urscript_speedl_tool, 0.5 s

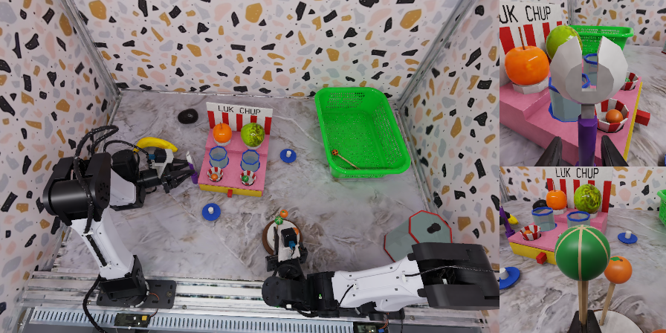R 86 730 250, -22 20 95, 98 1 22, 4. L -173 758 461, 93 8 36, 36 -1 -93, 31. Camera 843, 2 85 53, 100 -2 0

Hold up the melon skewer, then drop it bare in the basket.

speedl(in_tool([0.000, 0.000, 0.000, 0.00, 0.00, 0.00]), a=5) # right
rq_move(255) # right
speedl(in_tool([-0.001, 0.001, -0.003, 0.00, 0.00, 0.00]), a=5) # left
rq_move(168) # left
